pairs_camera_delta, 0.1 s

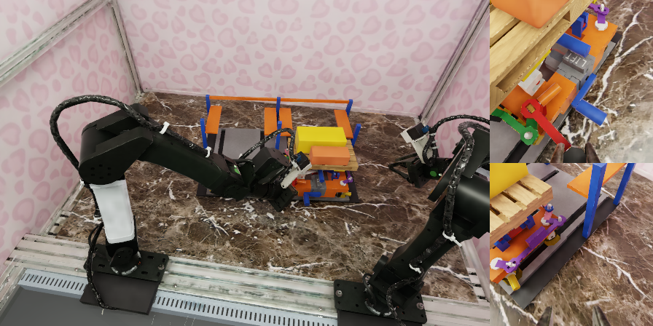R 415 4 822, -50 -9 86, 79 -45 42, 30. L 127 76 814, 65 15 74, 51 64 -58, 17. Camera 746, 0 -67 -74

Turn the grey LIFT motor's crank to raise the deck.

R: position x=+0 y=+0 z=+0 rotation rx=+0.2 ry=+0.0 rz=-0.1 grip=+1 | L: position x=+1 y=-1 z=+1 rotation rx=+0.0 ry=-0.6 rz=-0.5 grip=-5
